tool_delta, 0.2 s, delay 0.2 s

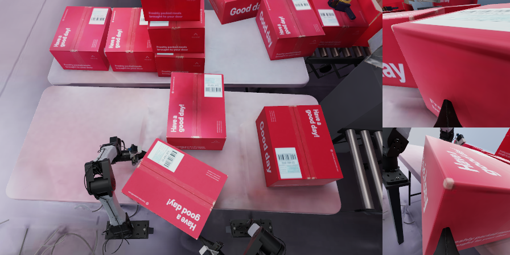R 50 1130 -21, -68 17 71, 67 -26 70, 0. L -216 1145 379, 97 21 15, 14 8 -99, 0. Camera 1248, 1 91 42, 100 -1 0

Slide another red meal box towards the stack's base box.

R502487497501500503500 L516525533488507488500
